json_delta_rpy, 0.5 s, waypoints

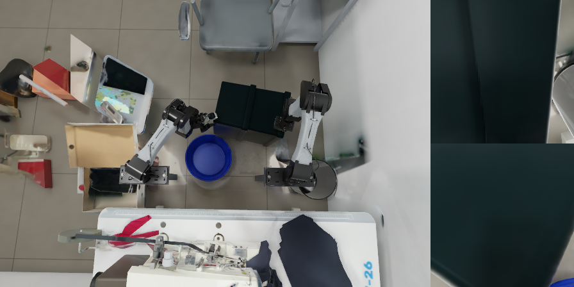R -334 -23 385, -28 78 -55, 94 34 0, 44. L -288 371 434, 2 9 -100, 25 96 9, 0. Camera 18 -6 1705, -16 0 -99, -2 100 0

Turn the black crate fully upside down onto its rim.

{"right": {"position": {"x": -4.4, "y": 25.9, "z": 28.0}, "rotation": {"roll": 1.7, "pitch": 3.3, "yaw": -2.2}, "grip": 0.47}, "left": {"position": {"x": 11.8, "y": 14.2, "z": -8.0}, "rotation": {"roll": 0.0, "pitch": -1.1, "yaw": 0.6}}}
